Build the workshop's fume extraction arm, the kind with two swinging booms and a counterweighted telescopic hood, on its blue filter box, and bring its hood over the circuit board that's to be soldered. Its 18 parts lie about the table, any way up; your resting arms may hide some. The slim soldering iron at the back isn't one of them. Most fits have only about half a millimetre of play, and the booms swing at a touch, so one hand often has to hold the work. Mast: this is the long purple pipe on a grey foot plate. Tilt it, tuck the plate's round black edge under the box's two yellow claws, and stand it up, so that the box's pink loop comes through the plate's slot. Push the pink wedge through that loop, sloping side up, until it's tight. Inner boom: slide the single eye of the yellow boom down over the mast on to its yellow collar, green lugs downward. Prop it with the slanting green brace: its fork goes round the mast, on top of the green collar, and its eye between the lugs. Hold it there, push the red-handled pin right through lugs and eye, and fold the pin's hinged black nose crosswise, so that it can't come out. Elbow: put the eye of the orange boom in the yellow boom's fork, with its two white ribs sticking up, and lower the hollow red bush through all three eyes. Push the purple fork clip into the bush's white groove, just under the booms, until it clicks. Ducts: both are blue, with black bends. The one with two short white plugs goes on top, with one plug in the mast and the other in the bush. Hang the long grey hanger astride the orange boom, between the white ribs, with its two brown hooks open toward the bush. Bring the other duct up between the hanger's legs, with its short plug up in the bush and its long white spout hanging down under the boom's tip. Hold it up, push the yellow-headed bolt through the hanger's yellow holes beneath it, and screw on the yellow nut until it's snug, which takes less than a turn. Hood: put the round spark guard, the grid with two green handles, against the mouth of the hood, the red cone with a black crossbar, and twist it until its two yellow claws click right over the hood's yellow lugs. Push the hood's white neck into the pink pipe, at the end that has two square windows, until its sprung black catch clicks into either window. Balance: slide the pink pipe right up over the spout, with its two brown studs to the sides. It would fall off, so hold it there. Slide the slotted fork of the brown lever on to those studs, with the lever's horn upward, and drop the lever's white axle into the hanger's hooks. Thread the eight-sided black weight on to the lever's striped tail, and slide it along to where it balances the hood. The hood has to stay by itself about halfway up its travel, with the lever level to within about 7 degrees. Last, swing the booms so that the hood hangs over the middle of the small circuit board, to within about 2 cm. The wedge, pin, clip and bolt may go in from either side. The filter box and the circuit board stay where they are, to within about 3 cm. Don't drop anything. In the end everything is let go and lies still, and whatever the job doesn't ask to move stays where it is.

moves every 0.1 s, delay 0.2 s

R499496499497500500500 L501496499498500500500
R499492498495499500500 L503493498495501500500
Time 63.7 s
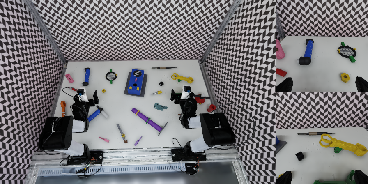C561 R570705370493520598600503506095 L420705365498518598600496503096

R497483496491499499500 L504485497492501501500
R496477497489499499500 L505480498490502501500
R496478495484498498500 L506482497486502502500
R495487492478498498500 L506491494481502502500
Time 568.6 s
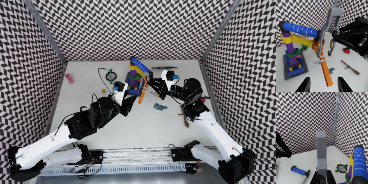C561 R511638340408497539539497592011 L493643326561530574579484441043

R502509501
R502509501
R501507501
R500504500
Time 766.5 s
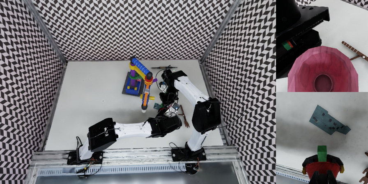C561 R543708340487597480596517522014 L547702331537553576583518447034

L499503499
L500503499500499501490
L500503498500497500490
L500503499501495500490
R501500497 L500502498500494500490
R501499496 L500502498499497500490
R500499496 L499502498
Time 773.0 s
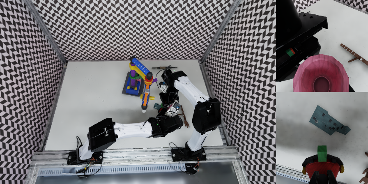C561 R543708340487597481596517522014 L548701330537553576583518447047

hold
hold
hold
L498497495
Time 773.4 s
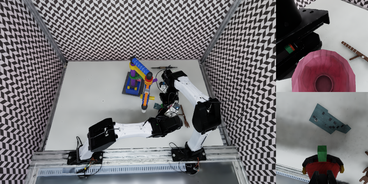C561 R543708340487597480596517522014 L548701330537554576583519447047

L495494490
R500500501 L492489484
L489481480
R500500499499505500490 L488473483502500498500
R500500497498511500490 L488472487503500497500
R500500494498518501490 L488475491503499499500
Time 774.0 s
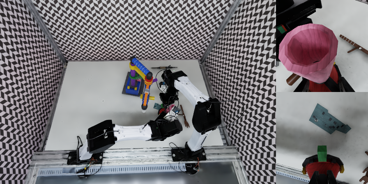C561 R543708340487597480596517521014 L546703325536555575581521446047

R500501490497523502490 L487481492
R499500488497526502490 L487482491503499501507
R498497489498528503490 L486481491503500500507
R498496492499530503490 L487479491503500500500
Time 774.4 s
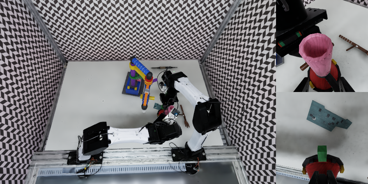C561 R543709337486596478598516507014 L543698321536554576581522446048

R498498492499530503490 L487478492503500499500
R498499492499530503490 L488478493503500499500
R497499493499530503490 L487479492503500500500
R498498493499530503490 L486477491504499500500
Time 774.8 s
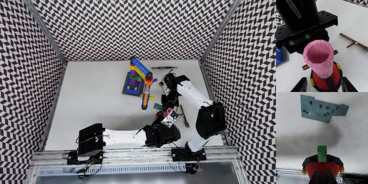C561 R542709333480596479597516480014 L540695317536553577580525446053

R498498494500530503490 L485474490504499499500
R498499497500523502490 L481467488505499498500
R499499501501515502490 L477459487506499497500
R499500504502508502490 L479460489506499497500
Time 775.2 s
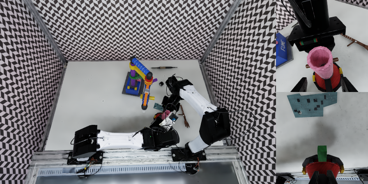C561 R542709329474595483588516455014 L537690313536551579580528446053

R499500503502505502490 L476459490505499493500
R500500502502503502490 L474461492504499490500
R500500501502502502490 L476467494503499490500
R501500501502502502490 L485489498502500491500
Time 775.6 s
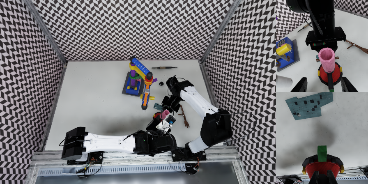C561 R541708330473595485584516448014 L531679309538545581580527447053

R501499502 L494513502501501492500
R500499502 L499533503501503495500
L503521503501503495500
L512511503502504491500
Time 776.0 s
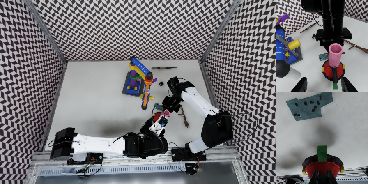C561 R542708330471595487583518446014 L525680307541541581581524447053

L518506505503503489500
L517512505503503490500
L517513505503503492500
L517510506504503492500
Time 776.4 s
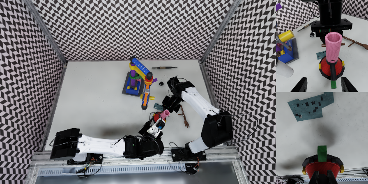C561 R542708330471595487582518446014 L525687307543539581581523446053

L517504507504502492500
L516501506504501492500
L514500506503501493500
L512500506503501494500
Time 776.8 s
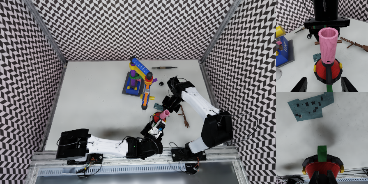C561 R542708330471595487582518446014 L528693308546533582581521446053

L511502507504500494500
L510503507504500495500
L508502506503500496500
L505498506502500497500
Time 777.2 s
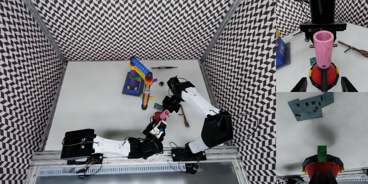C561 R542708330471595487582518446014 L531694309548528583582518446053

L504495506502500497500
L503497505
L502499505
L502500504
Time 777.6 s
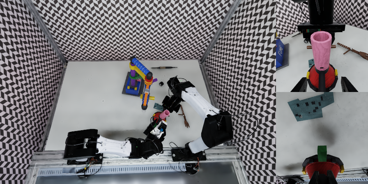C561 R542708330471595487582518446014 L532694310549526583582517446053

L501501504
L501501502
hold
hold
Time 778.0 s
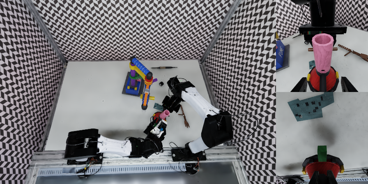C561 R542708330471595487582518446014 L533694311549525584583517446053

hold
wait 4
L504503505
L507504511
L510505516
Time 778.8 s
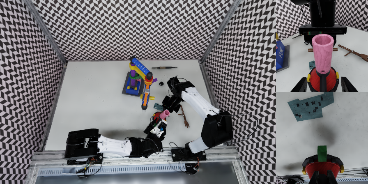C561 R542708330471595487582518446014 L533694311549524584583517446053

L513500515
L513494509
L515489507500502496500
L514488506500501496500
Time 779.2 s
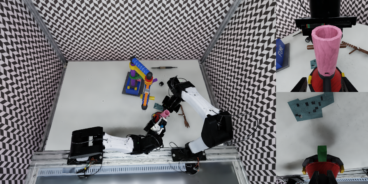C561 R542708330471595487582518446014 L533699316547527584582520447053

L514489508501501496500
L512490507501501496500
L511491507501501497500
L512490507500501496500
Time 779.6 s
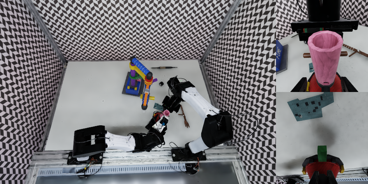C561 R542708330471595487582518446014 L535699318548527583582519446053

L512489506500501496500
L511489504500501496500
L509489502501500496500
L508489500501500496500
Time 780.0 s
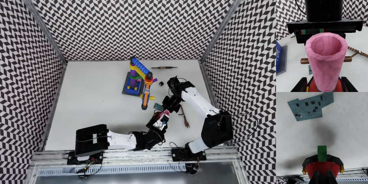C561 R542708330471595487582518446014 L536700321548527583582519446053

L507489500501500496500
L507488500501500497500
L507488500501500497500
L506490500
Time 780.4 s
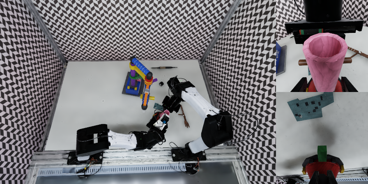C561 R542708330471595487582518446014 L537700321548527583582519446053

L503495500
hold
hold
L500500500500500500460
